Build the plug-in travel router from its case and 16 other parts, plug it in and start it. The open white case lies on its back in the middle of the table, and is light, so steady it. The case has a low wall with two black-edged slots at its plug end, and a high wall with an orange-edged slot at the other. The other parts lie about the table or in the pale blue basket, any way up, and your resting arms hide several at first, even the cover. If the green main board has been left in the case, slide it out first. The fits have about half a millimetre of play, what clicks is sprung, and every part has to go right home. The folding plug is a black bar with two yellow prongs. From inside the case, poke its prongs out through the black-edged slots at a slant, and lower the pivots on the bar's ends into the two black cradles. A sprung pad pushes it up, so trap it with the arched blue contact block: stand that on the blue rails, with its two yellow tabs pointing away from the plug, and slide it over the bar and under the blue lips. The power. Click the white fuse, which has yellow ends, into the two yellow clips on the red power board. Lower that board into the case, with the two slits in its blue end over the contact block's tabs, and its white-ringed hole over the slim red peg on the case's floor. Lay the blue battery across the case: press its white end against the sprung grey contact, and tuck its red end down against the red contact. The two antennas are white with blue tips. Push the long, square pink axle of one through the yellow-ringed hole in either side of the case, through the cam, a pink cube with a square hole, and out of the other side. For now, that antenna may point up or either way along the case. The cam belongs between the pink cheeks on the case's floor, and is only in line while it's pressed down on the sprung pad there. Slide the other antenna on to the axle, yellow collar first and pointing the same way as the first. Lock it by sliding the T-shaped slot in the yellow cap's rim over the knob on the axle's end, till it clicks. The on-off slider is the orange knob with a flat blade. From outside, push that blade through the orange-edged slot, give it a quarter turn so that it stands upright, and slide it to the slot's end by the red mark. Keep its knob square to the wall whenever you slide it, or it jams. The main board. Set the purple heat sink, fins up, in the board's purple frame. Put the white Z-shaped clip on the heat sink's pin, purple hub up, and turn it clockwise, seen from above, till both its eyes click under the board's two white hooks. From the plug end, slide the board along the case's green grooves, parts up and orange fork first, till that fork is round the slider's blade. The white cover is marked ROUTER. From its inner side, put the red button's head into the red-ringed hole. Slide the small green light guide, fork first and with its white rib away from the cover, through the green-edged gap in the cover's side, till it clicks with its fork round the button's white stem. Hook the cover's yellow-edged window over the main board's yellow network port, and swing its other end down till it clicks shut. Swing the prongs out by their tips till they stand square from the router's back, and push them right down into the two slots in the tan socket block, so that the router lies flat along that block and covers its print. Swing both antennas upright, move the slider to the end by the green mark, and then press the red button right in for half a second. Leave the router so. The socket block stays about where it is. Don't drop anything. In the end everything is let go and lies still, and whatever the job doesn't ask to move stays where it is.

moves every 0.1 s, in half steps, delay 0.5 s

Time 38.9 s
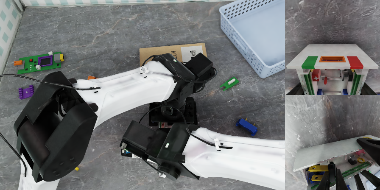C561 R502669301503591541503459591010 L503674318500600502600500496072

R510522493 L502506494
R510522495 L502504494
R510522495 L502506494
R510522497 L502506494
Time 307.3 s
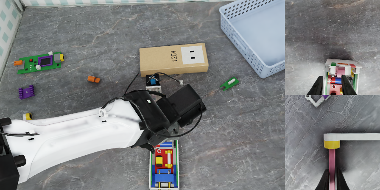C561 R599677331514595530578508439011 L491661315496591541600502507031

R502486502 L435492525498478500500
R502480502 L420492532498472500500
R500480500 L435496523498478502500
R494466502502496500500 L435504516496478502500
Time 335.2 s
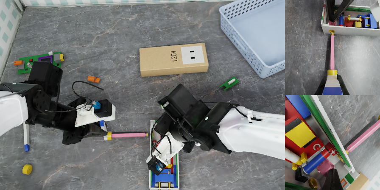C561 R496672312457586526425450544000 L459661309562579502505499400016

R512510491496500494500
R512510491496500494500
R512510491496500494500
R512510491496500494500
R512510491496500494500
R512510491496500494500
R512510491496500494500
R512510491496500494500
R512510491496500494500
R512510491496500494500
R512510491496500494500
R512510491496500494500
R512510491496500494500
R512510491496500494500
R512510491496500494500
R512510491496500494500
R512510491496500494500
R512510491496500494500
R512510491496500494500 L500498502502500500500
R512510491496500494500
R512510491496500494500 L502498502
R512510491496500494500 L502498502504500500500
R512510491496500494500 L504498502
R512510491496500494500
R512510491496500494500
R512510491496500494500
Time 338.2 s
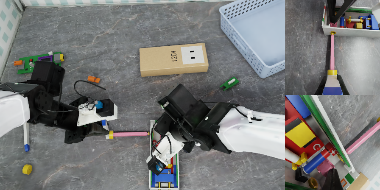C561 R496672312457586526425450544000 L460661310562578503504500400016

R512510491496500494500 L500502496
R512510491496500494500 L500504494
R512510491496500494500 L500504494
R512510491496500494500 L500504496
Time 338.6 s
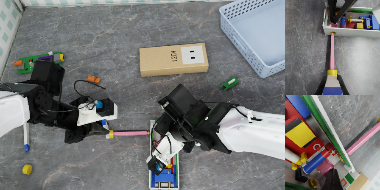C561 R496672312457586526425450544000 L460661310562578504505501400016

R512510491496500494500
R512510491496500494500
R512510491496500494500
R512510491496500494500
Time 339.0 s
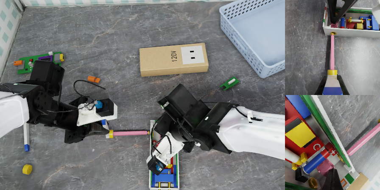C561 R496672312457586526425450544000 L460661310562578504505501400016

R512510491496500494500
R512510491496500494500
R512510491496500494500
R512510491496500494500
R512510491496500494500
R512510491496500494500
R512510491496500494500
R512510491496500494500
R512510491496500494500
R512510491496500494500
R512510491496500494500
R512510491496500494500 L502500500
R512510491496500494500 L504500500
R512510491496500494500 L506502500
R512510491496500494500 L506502500
R512510491496500494500 L508502500
R512510491496500494500 L510500501
R512510491496500494500 L512500503
R512510491496500494500 L512500503
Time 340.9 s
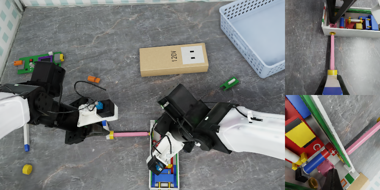C561 R496672312457586526425450544000 L461661310562578503504501400016

R512510491496500494500 L510500503
R512510491496500494500 L510502503
R512510491496500494500 L508500502
R512510491496500494500 L506500502
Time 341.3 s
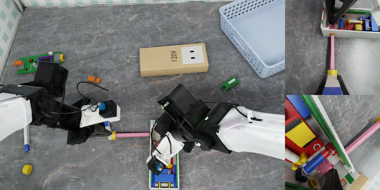C561 R496672312457586526425450544000 L462661309562578503504501400016

R512510491496500494500
R512510491496500494500
R512510491496500494500
R512510491496500494500
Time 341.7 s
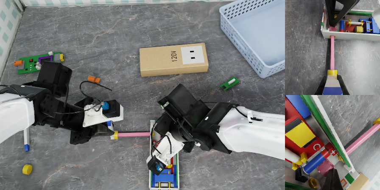C561 R496672312457586526425450544000 L463661310562579504504501400016

R512510491496500494500
R512510491496500494500
R512510491496500494500
R512510491496500494500
R512510491496500494500
R510510491496500494500
R512510491496500494500
R512510491496500494500 L502500500
R512510491496500494500 L506500502
R512510491496500494500 L510502501
R512510491496500494500 L514502501
R512510491496500494500 L516502501
R512510491496500494500 L516502501
R512510491496500494500 L516502503
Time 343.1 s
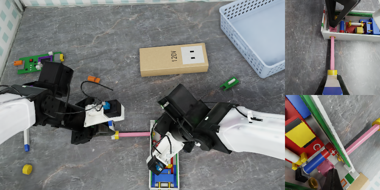C561 R496672312457586526425450544000 L464661310562579504505501400016

R510510491496500494500 L518502503
R508510492496500496500 L518502503
R508510492 L518502503
R506510492 L520502503
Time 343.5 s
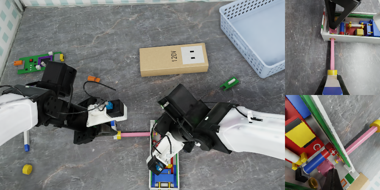C561 R496672312457587526425450544000 L465662310562579503505501400016

R504510492 L520502503
R502510492 L520502503
R500510492 L520502503
R500510492 L520502503
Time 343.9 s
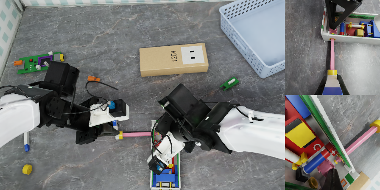C561 R497672312458587526425451544000 L467662310561579504506500400016

R500510492 L518500501
R498510492 L516500501
R497510490 L516502501
R497510490 L516500501
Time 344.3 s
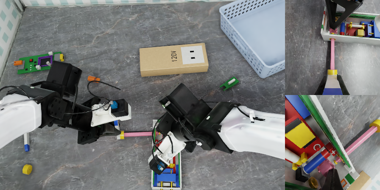C561 R498672312459587527425451545000 L467662310561579504506500400016

R498510492 L516500501
R498510492 L516500501
R498510492 L514500501
R498510492 L514500501
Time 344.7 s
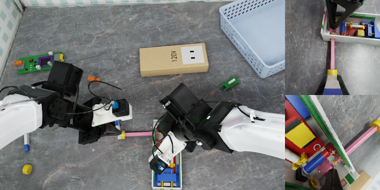C561 R498672312459587527425451545000 L468662310561580504507500400016

R498510492 L514500501
R498510492 L514500501
R498510492 L514500501
R498510492 L514500501
R497510490 L516500503
R497510490 L516500503502506498500
R498510492 L516498503502506500500
R498510492 L518496503500504502500
R498510492 L518496501500502502500
R498510492 L518498497500498500500
R498510492 L512500497500494496500
R496510492 L508502498502494492500
R496510492 L506506500501498486500
R496510492 L506508502501502484500
R498510492 L506506508501508486500
R498510492 L509502512503516488500
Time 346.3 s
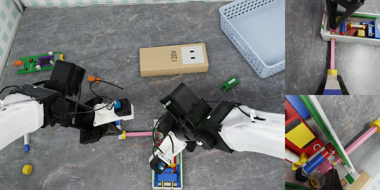C561 R498672312460587527425452545000 L468662310559581504507500400016

R496510492 L513498513506520496500
R496510492 L513490511504522504500
R496510492 L510484505505514514500
R498510492 L512480501505508518500
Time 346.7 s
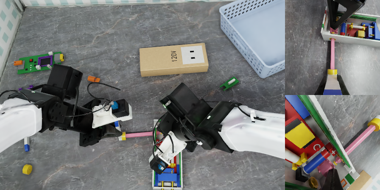C561 R498672312460587527425452545000 L468663309562578505510498401016

R496510492 L512482493505498516500
R496510492 L509484489505488514500
R496510492 L503492486502482504500
R498510492 L493498486500478494500
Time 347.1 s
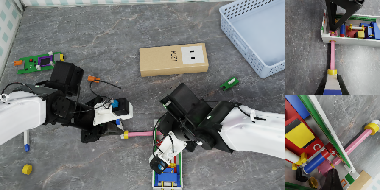C561 R498672312460587527425452545000 L469663311564577501504498400016

R498510492 L489504491497484484500
R498510492 L488508497497490480500
R498510492 L490508503497502480500
R498512492 L490506509497512482500
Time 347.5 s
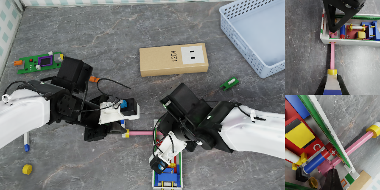C561 R498672312460587527425452545000 L471662311558582503504502400016

R497512490 L497500512500520492500
R497514490 L503492514504526500500
R498514492 L507484510507522512500
R498514492 L506480508507516518500
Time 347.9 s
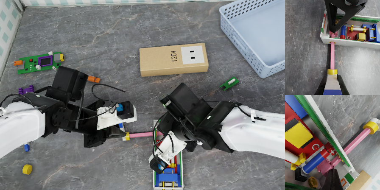C561 R498672312459587527425451545000 L470663309562578507510501401016

R498514494 L508480502505506520500
R498512494 L506482496505496518500
R498510494 L500488492502490508500
R498510494 L494494492502486500500
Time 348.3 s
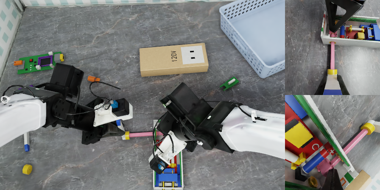C561 R498671312459587527426451545000 L470664311566575501504498400016

R498510494 L490498495500488494500
R498510494 L492500498500494492500
R498510494 L494498498498498494500
R498510494 L494496500
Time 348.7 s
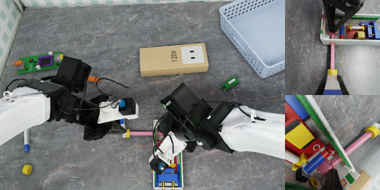C561 R498672312459587526425451545000 L471662311559580501501500400016

R498510492 L494496500
R498510492 L494496500
R498510492 L494496500
R498510494 L494496500
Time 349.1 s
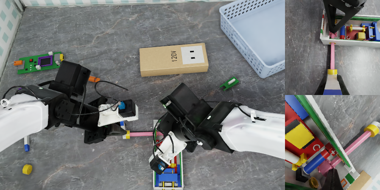C561 R498672312459587526425451545000 L471663310560580504505501400016

R498512494 L496496500
R498512494 L498496500
R498510494
R498512492
R498512492
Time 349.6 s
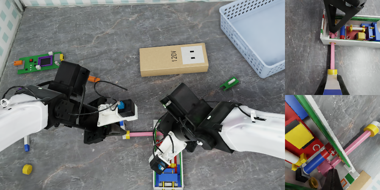C561 R498672312459587526425451545000 L471663310561579504505500400016

R498512494
R498510494
R500512494
R498510494
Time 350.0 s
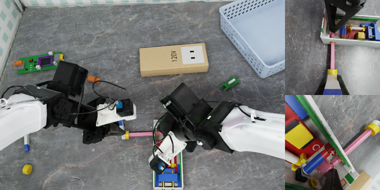C561 R498672312459587526425451545000 L470663310561579503506500400016

R498512494 L496498500
R498512492 L492498500502500498500
R498512494 L486498499
R498512494 L484500499502498496500
R498510494 L484500499
R498510494 L490500499
R498510494 L494500500
R498510494 L496500500
R498510494 L500500498
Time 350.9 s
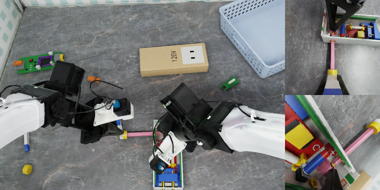C561 R498672312459587526425451545000 L469662310562578503506499400016

R498510494 L504500498
R498510494 L506500498
R498510494 L506500498
R498510494 L504500498
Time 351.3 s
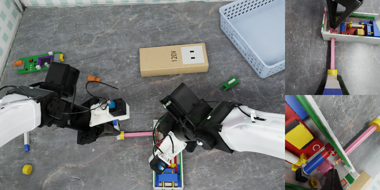C561 R498672312459587526425451545000 L467662310563578503507499400016

R498510494
R498510494 L504500498
R498510494
R498510494
R498510494
R498510494
R498510494
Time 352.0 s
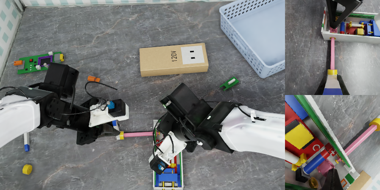C561 R498672312459587526425451545000 L467662310563577504507500400016

R498510494
R498510494
R498510494
R498510494
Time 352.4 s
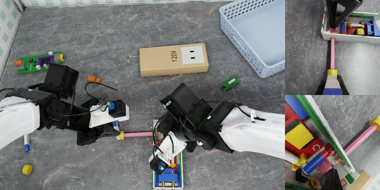C561 R498672312459587526425451545000 L467662310563578505507500400016

R498510494
R498510494
R498510494
R498510494
R498510494
R498510494
R498510494
R498510494
R498510494
R498510494 L502500502
R498510494 L504500502498500498500
R498510494 L508500502
R498510494 L512500501
R498510494 L514500503
R498510494 L514502503
R498510494 L514502503
R498510494 L514502503
R498510494 L516502503
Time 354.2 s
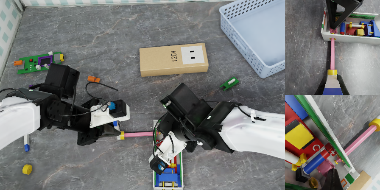C561 R498672312459587526425451545000 L467662310563578505507500400016

R498510494 L516502503
R498510494 L516502503
R498510494 L514502503
R498510494 L514502503
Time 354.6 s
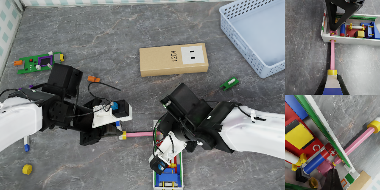C561 R498672312459587526425451545000 L469662310563578505507501400016

R498510494 L514502503
R498510494 L512502505
R498510494 L512502505
R498510494 L512502505
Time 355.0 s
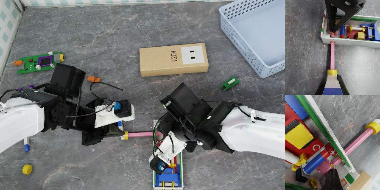C561 R498672312459587526425451545000 L470662310562578505508500400016

R498510494 L512502505
R498510494 L512502505
R498510494 L512502503
R498510494 L512502505
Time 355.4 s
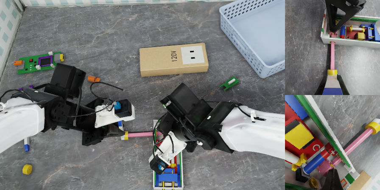C561 R498672312459587527425451545000 L470662310562578505508500400016

R498510492 L512502505
R498510492 L512502503
R498510494 L512502503
R498510494 L512502505
R498510494 L512500505
R498510492 L512502505
R498510492 L512500505502504498500
R498510492 L512500505502506498500
R498510494 L514498505502506500500
R498510494 L514498505502504502500
R496510492 L512498501502502502500
R496510492 L512498499500498500500
R494510492 L508502500500494496500
R494510492 L504504500502492494500
R494510492 L502506502501496488500
R494510492 L500508504501500486500
R494510492 L500508508501506486500
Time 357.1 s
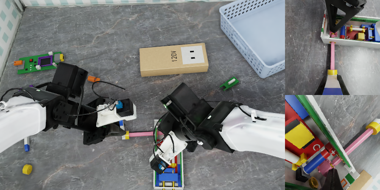C561 R499672312460588527425452546000 L471662310562578505508500400016

R493512490 L503506512501514488500
R492510492 L507500512504518496500
R492512492 L513496513504520504500
R492512492 L514490507507516512500
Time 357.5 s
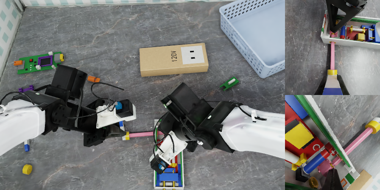C561 R499672312460588527425452546000 L471663309563577506510499401016

R492512492 L516486503507510518500
R492510492 L514488497507500516500
R490510493 L511492489505490512500
R489510491496496502500 L503498488500482502500
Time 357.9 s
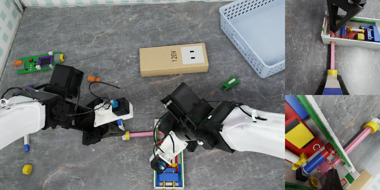C561 R499672312460588527425452546000 L470663310566575503507497400016

R489510491496496502500 L493504488498478494500
R489510491496496500500 L490508493497482486500
R489510491496494500500 L488512497497490482500
R489510491496494502500 L488512505497500482500
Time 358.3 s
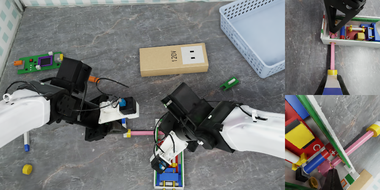C561 R499672312461588527425452546000 L472662311561580502504500400016

R489512489496494502500 L490510509497510482500
R489512489496494500500 L495504512500518492500
R489514489496494500500 L501498512504524500500
R489514489496494500500 L503490512507520512500
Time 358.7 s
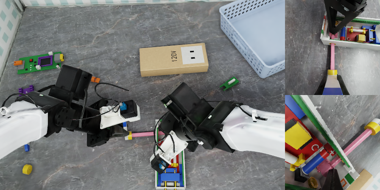C561 R499672313461588527425452546000 L472663309562578508511501401016

R489514491496494500500 L504486508505516518500
R489514491496496500500 L506486502505506520500
R488512493 L504488496503496518500
R488510493 L498496494502490508500
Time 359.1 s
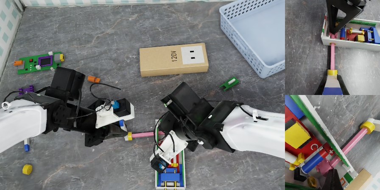C561 R499671313461588528425452546000 L472664310568573503508497400016

R488510493 L488500493500484502500
R488510493 L486504497498488496500
R488510493 L486504499498492494500
R488510493 L488502499498496496500
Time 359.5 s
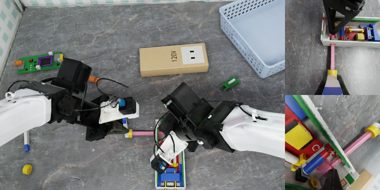C561 R499672312461588527425453546000 L473662311563578501502500400016

R488510493 L488502499
R488510493 L490502501
R488510493498494502500 L490502501
R488510493498494502500 L490502501
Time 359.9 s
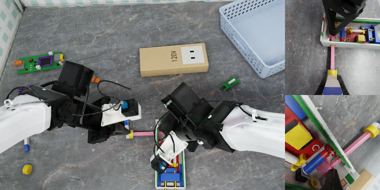C561 R499672312461588527425453546000 L473662310563578504505501400016

R487510491 L490502501
R489510491 L492500500
R489510491 L494500500
R489510491 L494500500
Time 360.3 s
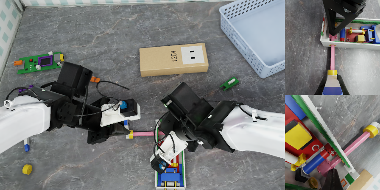C561 R499672312461588527425453546000 L473663310563577504506501400016

R489510491 L494500500
R489510491 L496500500
R491510490
R491510490
